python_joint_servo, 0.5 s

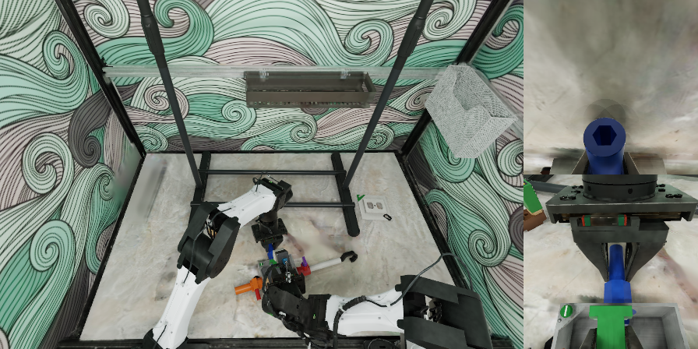R joints 76 101 40 12 48 40, 217 19 72, 83 24 -50, 27 -96 -1, 17. L joints -36 133 104 -72 13 -52, 299 35 27, -27 -8 -96, 27 -96 0, 20. Camera -52 74 844, 63 -1 -78, -1 -100 1
right.servo_j([1.324, 1.766, 0.698, 0.205, 0.833, 0.703])
right.gripper.move(0.017)
left.servo_j([-0.630, 2.319, 1.813, -1.251, 0.219, -0.900])
left.gripper.move(0.020)

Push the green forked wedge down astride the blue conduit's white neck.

right.gripper.move(0.000)
left.servo_j([-0.627, 2.337, 1.843, -1.276, 0.222, -0.885])
left.gripper.move(0.000)
